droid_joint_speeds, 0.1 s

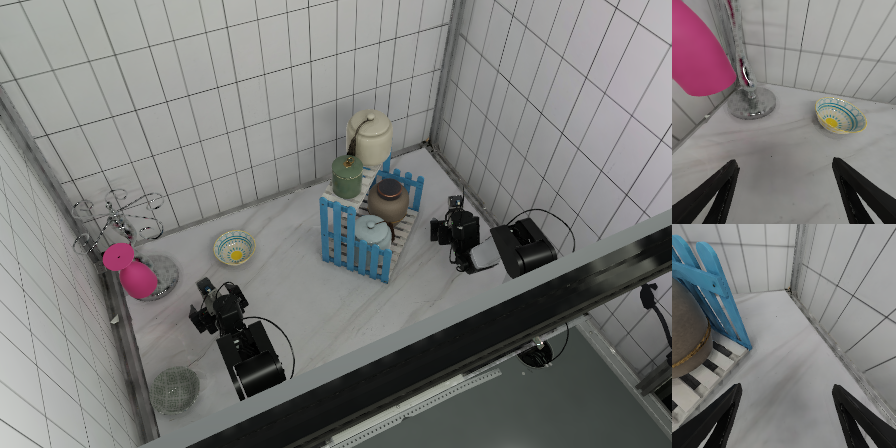R joints -7 90 21 43 16 3, 369 -393 86, 83 -37 -42, -37 -93 7, 93. L joints 1 92 25 47 -8 -8, 404 331 112, 93 14 -33, 19 -98 10, 93. Camera -384 341 1333, 56 -26 -79, -43 -90 0

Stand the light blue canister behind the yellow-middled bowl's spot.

[-0.03, -0.31, -0.09, -0.13, -0.46, -0.17, 0.43, 0.00, 0.00, 0.00, 0.00, 0.00, 0.00, 0.00]
